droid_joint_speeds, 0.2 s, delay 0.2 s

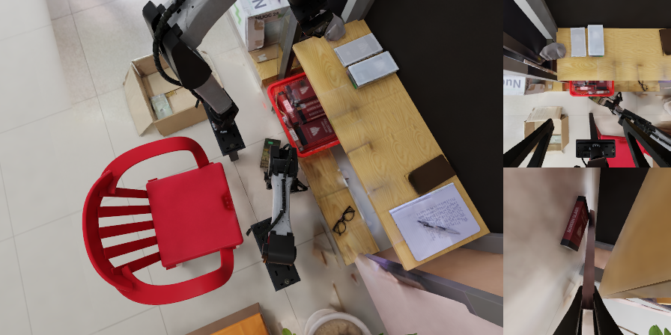R joints 62 201 101 0 71 1, 261 -76 103, 80 -49 -33, 36 -3 93, 13. L joints 13 78 98 -83 6 11, 279 277 766, 47 -1 -88, 0 -100 1, 93. Camera -26 -98 1232, 8 19 -98, 93 -37 0

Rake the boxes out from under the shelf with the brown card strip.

[0.10, -0.20, -0.24, -0.19, -0.17, 0.25, 1.00, 0.00, 0.00, 0.00, 0.00, 0.00, 0.00, 0.00]
